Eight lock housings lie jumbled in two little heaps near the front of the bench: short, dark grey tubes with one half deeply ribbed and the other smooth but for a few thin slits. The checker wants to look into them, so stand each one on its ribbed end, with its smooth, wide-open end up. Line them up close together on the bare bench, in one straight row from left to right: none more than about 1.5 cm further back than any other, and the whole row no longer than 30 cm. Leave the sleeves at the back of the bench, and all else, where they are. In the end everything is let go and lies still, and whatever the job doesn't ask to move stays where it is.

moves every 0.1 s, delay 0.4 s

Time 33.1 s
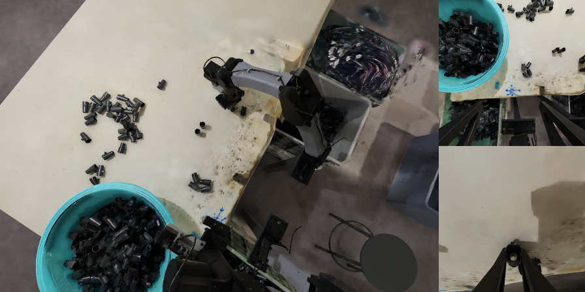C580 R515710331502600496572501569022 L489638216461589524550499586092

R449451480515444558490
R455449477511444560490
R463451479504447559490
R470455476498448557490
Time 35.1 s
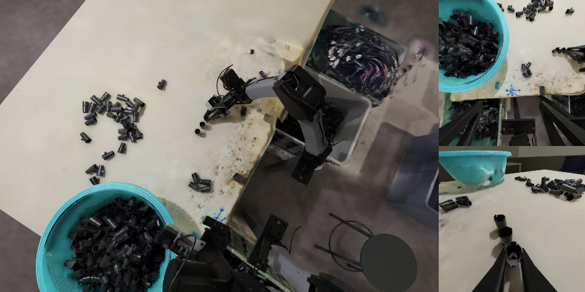C580 R490708316423532445442500581022 L489638216461589524550499586092

R498496502
R499496502
R499496501
R500496501
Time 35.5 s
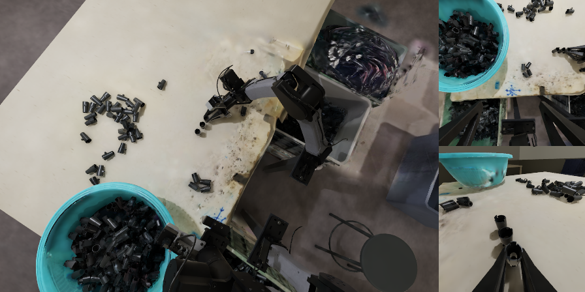C580 R490708315423530444441500581022 L489638216461589524550499586092

R500497501
R499497501500500501526
R499497501500500501526
R499497501500500501518
R499497501
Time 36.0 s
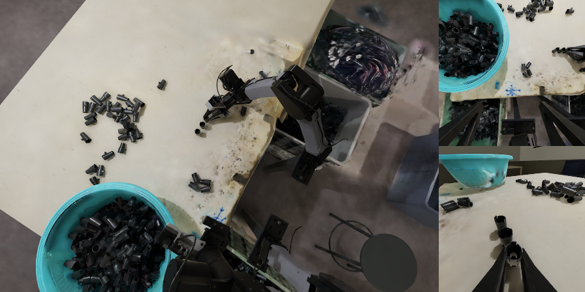C580 R490708315423530443441500581022 L489638216461589524550499586092

R499497501
R499497501
R500498500
hold
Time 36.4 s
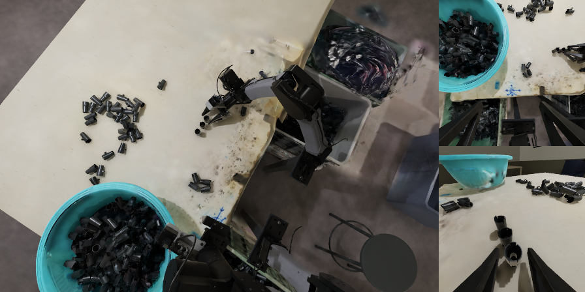C580 R489708315423529443441500581046 L489638216461589524550499586092

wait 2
R503496500
R507493499499499499500
R510487500
R513480501499498498500
R509473511503502498500
R504467521507505498500
R506470531513523491495
R509479539516540482495
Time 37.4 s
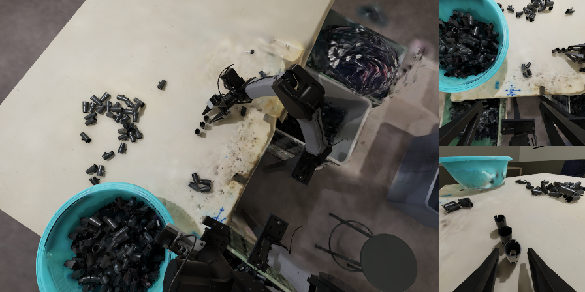C580 R491708316423529443441502581046 L489638216461589524550499586092

R525492531514552470500
R534500531512560464500
R543506521507561460500
R551511513503562458500
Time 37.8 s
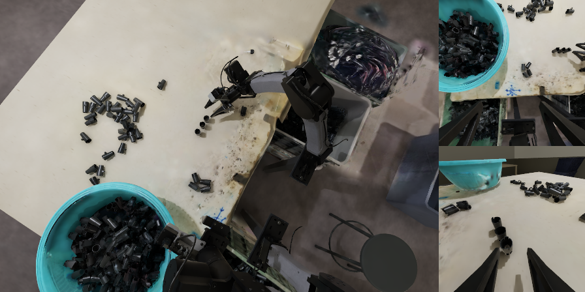C580 R494701322419535452449501586043 L489638216461589524550499586092

R558513505497562456500
R565515499492563455500
R563510494486562456500
R557498494485561459500
